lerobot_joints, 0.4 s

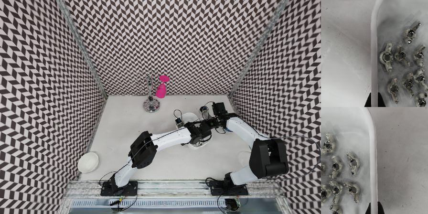R joints 7 88 60 -36 -18 -11, 346 -202 120, 35 37 -86, 44 -88 -20, 4. L joints -65 125 108 -64 -32 -91, 275 -70 123, 52 9 -85, 44 -88 17, 4. Camera -114 67 885, 63 0 -78, 0 -100 -1
{"right_j1.pos": 7.5, "right_j2.pos": 88.5, "right_j3.pos": 60.3, "right_j4.pos": -36.2, "right_j5.pos": -18.4, "right_j6.pos": -11.5, "right_grip.pos": 4, "left_j1.pos": -65.4, "left_j2.pos": 124.7, "left_j3.pos": 108.0, "left_j4.pos": -63.7, "left_j5.pos": -31.6, "left_j6.pos": -91.3, "left_grip.pos": 4}

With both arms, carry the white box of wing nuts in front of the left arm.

{"right_j1.pos": 21.0, "right_j2.pos": 91.6, "right_j3.pos": 64.0, "right_j4.pos": -33.3, "right_j5.pos": -11.4, "right_j6.pos": 1.7, "right_grip.pos": 0, "left_j1.pos": -60.3, "left_j2.pos": 108.9, "left_j3.pos": 85.6, "left_j4.pos": -53.2, "left_j5.pos": -29.8, "left_j6.pos": -85.1, "left_grip.pos": 0}
